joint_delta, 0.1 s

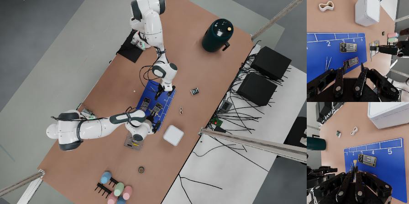R joints 20 16 15 -120 54 147 -12, 489 -84 179, 0 60 -80, 7 -80 -60, 7. L joints -40 12 -5 -124 -60 151 7, 435 43 192, 1 -61 -79, -1 -79 61, 52. Camera 513 -136 1423, -7 10 -99, 84 54 0

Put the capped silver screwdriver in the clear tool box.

R485437447433358458543493 L459483520447643563398501
